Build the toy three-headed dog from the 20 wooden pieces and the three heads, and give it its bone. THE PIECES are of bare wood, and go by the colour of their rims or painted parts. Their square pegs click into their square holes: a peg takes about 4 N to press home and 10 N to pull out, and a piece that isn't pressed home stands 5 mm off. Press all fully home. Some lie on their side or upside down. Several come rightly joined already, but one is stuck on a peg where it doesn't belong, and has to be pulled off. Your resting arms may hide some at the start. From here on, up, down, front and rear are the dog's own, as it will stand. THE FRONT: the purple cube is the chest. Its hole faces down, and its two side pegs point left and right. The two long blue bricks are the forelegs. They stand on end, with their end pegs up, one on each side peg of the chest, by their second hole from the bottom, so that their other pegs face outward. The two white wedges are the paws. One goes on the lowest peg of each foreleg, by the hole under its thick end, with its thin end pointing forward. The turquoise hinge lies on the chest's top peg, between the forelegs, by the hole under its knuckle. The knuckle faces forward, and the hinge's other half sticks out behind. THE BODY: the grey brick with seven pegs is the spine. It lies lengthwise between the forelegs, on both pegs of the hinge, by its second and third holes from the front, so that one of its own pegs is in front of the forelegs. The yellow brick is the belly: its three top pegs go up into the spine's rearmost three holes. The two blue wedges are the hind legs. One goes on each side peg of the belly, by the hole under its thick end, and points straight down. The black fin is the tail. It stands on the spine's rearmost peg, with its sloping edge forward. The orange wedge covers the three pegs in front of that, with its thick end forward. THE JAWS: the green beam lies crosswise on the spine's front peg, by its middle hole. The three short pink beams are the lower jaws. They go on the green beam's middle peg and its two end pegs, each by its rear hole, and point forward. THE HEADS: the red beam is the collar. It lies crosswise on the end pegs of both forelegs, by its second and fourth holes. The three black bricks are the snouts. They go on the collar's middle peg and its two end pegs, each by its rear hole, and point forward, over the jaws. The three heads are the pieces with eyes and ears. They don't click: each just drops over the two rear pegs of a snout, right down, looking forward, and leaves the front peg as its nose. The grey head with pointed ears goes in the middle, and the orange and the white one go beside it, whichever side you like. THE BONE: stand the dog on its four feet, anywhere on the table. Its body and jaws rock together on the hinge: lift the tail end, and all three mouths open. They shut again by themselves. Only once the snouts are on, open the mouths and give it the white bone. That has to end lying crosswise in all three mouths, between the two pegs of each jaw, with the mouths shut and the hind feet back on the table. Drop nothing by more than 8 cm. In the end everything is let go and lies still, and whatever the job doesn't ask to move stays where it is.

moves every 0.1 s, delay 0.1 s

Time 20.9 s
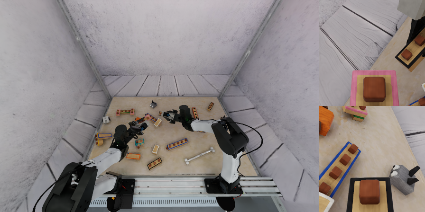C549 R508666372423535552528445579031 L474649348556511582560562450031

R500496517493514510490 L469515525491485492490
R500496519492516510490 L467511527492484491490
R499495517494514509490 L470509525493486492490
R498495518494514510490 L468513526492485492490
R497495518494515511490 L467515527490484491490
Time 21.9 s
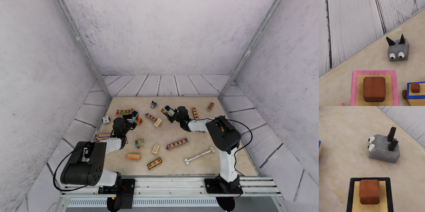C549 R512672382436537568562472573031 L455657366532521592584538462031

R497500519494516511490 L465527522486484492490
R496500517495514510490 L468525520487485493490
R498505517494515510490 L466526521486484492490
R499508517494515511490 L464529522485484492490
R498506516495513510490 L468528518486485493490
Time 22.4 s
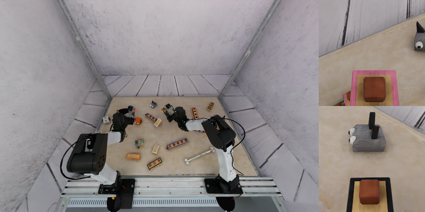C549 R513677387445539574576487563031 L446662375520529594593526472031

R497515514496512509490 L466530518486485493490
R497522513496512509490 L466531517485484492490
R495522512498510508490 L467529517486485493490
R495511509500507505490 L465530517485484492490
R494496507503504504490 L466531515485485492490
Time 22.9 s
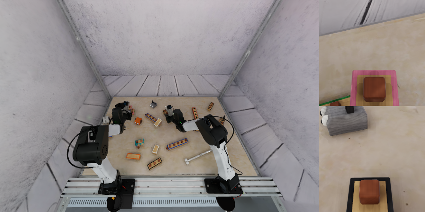C549 R515689391453543577585500552031 L436667384508539592598513486031

R493486507504502503490 L468531514486486493490
R492487506504501502490 L475528506488489495490
R492488505504501502490 L478527503489490496490
R493489504504501501490 L480525503490491497490
R494492503503501501490 L479523505490491497490
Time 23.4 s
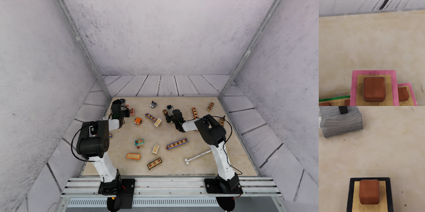C549 R514689392454541579587501550031 L429672390501548588600504496031

R496495502 L479522504491492497490
R499497502 L481521502491493498490
R500500501 L482521501492493498490
L484521500492494499490
L484521500492494499490
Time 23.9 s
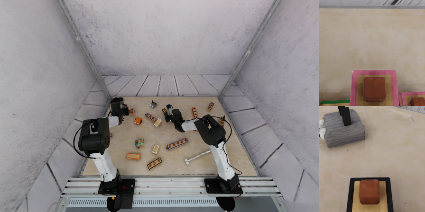C549 R513687392455539580587501549031 L425674394498552585600500502031

L484520500493494499490
L485518498494495500490
L487517497494496500490
L489516496495496501490
L489515497495497501490
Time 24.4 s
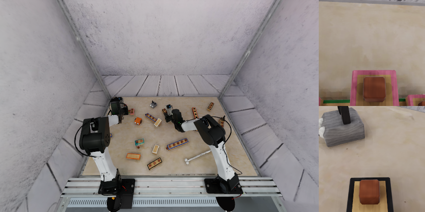C549 R513687392455539580587501549031 L424675395497555584600498505031

L490515496496497501490
L490515496496497501490
L491513497496498501490
L494509497497499501490
L497504499
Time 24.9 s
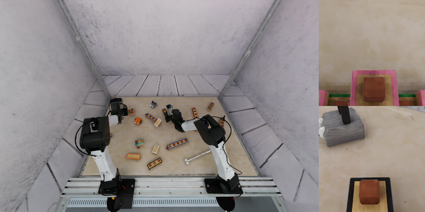C549 R513687392455539580587501549031 L422679394495557582600498508031

hold
hold
hold
hold
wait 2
R500503499
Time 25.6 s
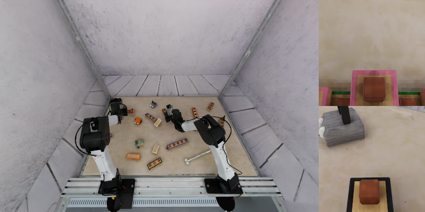C549 R513687392455539580587501549031 L421679394494558581600499508031

R499506499501499500490
R499508499
R499510499
R500509499
R500506500
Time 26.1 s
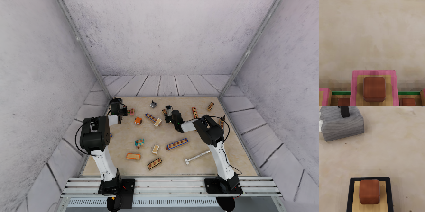C549 R513690392455539580587501549031 L421679394494558581600499508031

R500503500
R500502499
R500503499
R501503499
R501503499
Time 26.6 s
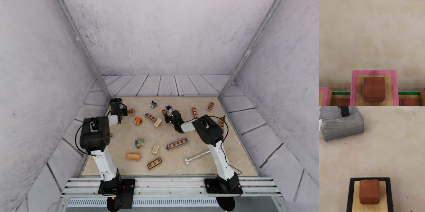C549 R513691393454538581587501549031 L421679394494558581600499508031

R501503499
R501503499
R501503499
R501503499
R501503499
R501503499
R501503498
R500503498
R500503498499500499527
R501503499499500499527
R501503499500500499524
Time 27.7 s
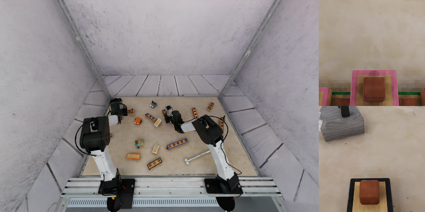C549 R513691393454538581587500549045 L421679394494558581600499508031

R501502499
hold
hold
R506492490 L503513500
R511485480500501501500 L505525500
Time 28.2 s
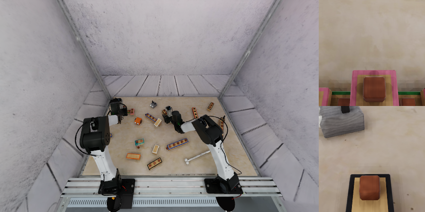C549 R513692392455539580587500549057 L421679394494558581600499508031

R511473474499502501500 L505523500
R507460475498502501500 L505515498
R498452479497503501500 L503504498
R494450480495505502500 L503498499
R493455478492508501500 L504500498
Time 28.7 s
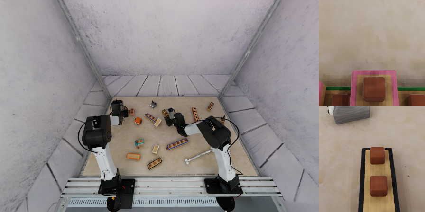C549 R516686382455543579587501549057 L421685394494559581600499508031

R495465473488510500500 L503501497
R496471468484512498500 L503501498
R497472465482513498500 L502499499
R499475475486511498500 L502498500
R499472475486512499500 L502498500
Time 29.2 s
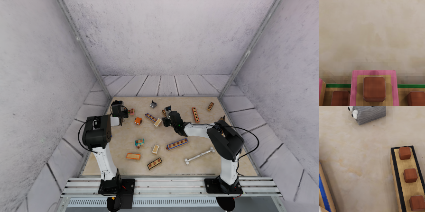C549 R510675371461554574590506543057 L421686394493558581600499509031

R500473471484514498500 L501498500
R500474471485513498500 L501498500
R497471465484513498500 L500498500
R499472462483515498500 L500498500
R503477468485514498500 L500498500
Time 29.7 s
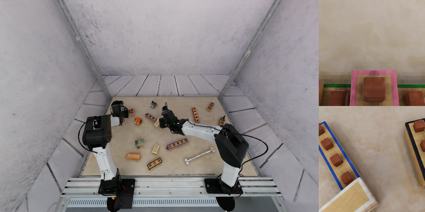C549 R505669360470569566594511531057 L421686394494558581600499508031

R503480463484515497500
R504483459482516496500
R505483466486514496500
R503490463484513496500
R505501459481515493500
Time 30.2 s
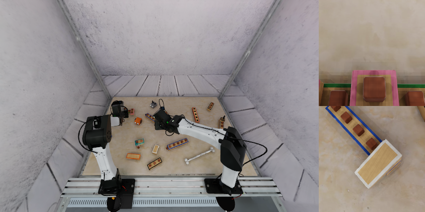C549 R500662348477580555597516518057 L421686394494558581600499508031

R506504466483513493500
R503505461482513494500
R504507456480513494500
R504504464483512495500
R501506460482512495500
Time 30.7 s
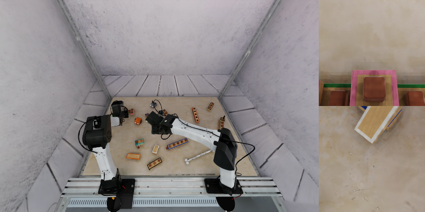C549 R496664334487591539599514501057 L421686394494558581600499508031

R502509456480513494500
R502508462483511494500
R502512459482511494500
R503513459482511494500
R502511462483511495500
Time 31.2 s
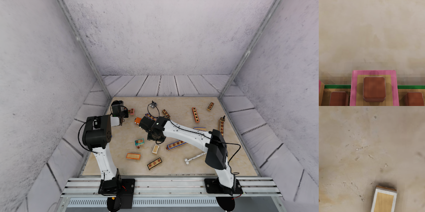C549 R493669323492597523599511489057 L421685394494558581600499508031

R502512466485510495500
R503510471488509495500
R504509477490507495500
R505506480492506496500
R505504483493505496500
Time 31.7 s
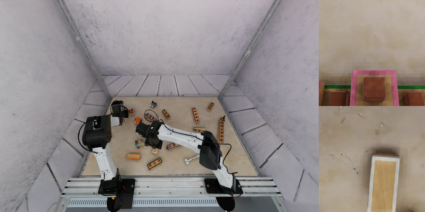C549 R490676313496599509597506479057 L421685394494558581600499508031

R506502485494504496500
R507504486494504495500
R507504486494503495500
R507504486495503495500
R507502486495503495500
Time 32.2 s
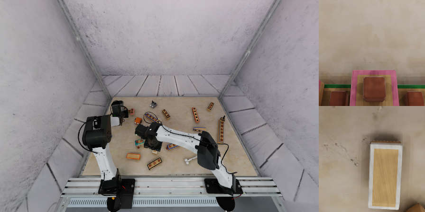C549 R489678310496600504597505475057 L421685394494558581600499508031

R508500489496502495500
R509499491497502495500
R509498493498502495500
R509497493498501495500
R510497493498501495500
